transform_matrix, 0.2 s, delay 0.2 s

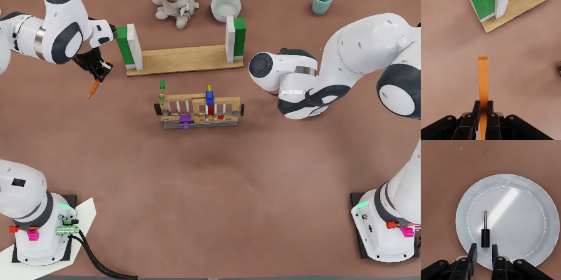R 415 -258 60, 31 -39 -87, -77 -63 0, 24. L 406 359 180, 0 0 -100, -38 -92 0, 12. Camera -298 -1 1232, 41 1 -91, -1 -100 -1
right matrix: 0.548 -0.775 0.315 0.415 -0.672 -0.632 -0.386 -0.258 0.498 0.000 -0.867 0.060; gripper: 0.024
left matrix: 0.924 -0.381 0.002 0.406 -0.381 -0.924 -0.003 0.359 0.004 0.002 -1.000 0.180; gripper: 0.012

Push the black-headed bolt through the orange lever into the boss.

right matrix: 0.546 -0.775 0.318 0.426 -0.667 -0.632 -0.394 -0.269 0.506 0.003 -0.862 0.036
left matrix: 0.924 -0.382 0.003 0.406 -0.382 -0.924 -0.004 0.359 0.005 0.003 -1.000 0.180; gripper: 0.000
